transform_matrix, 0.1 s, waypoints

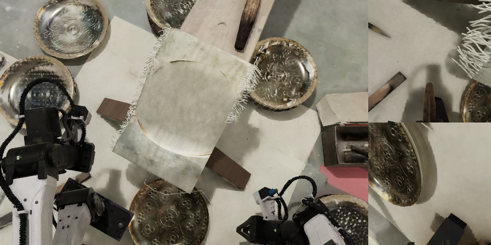R 141 -193 135, -34 51 -79, 17 -79 -59, 22. L 125 268 262, 22 0 -98, 31 -95 6, 10. Camera 155 2 1039, 20 10 -98, 47 -88 0
right matrix: 0.925 0.171 -0.338 0.141 0.334 -0.792 0.511 -0.193 -0.181 -0.586 -0.790 0.135; gripper: 0.022
left matrix: 0.927 0.307 0.217 0.125 0.313 -0.950 0.003 0.268 0.207 0.065 -0.976 0.262; gripper: 0.010

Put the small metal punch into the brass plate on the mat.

right matrix: 0.925 0.170 -0.340 0.140 0.334 -0.792 0.511 -0.193 -0.182 -0.587 -0.789 0.135
left matrix: 0.892 0.399 0.214 0.115 0.408 -0.913 0.002 0.201 0.196 0.086 -0.977 0.297; gripper: 0.000
